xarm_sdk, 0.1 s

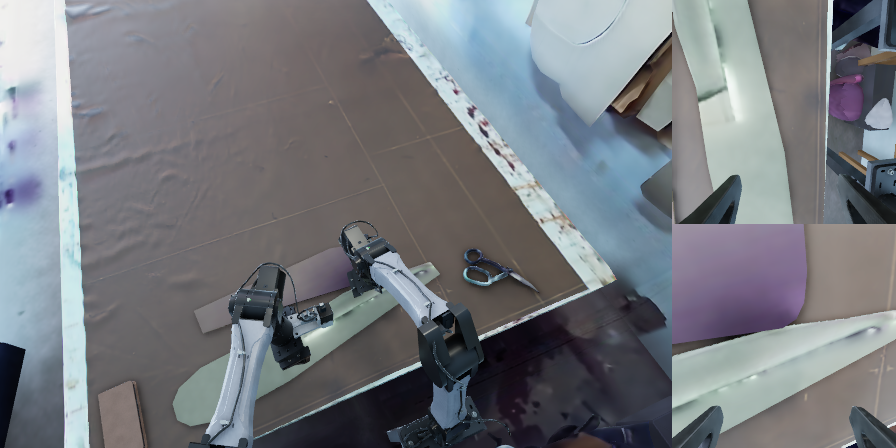R 381 -225 96, 9 -29 -95, -14 -95 27, 91. L 277 29 185, -19 -30 -94, -98 -1 20, 71. Camera 68 22 1063, 47 -18 -86, -36 -93 0
right.set_servo_cartesian([381.0, -225.2, 95.9, 164.0, -7.4, -6.0])
right.set_gripper_position(844)
left.set_servo_cartesian([277.1, 29.0, 185.1, 168.0, -16.8, -85.9])
left.set_gripper_position(654)

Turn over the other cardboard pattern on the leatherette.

right.set_servo_cartesian([368.4, -240.4, 83.0, 168.1, -4.1, -20.9])
right.set_gripper_position(849)
left.set_servo_cartesian([274.9, 32.7, 187.4, 167.7, -15.2, -86.4])
left.set_gripper_position(650)
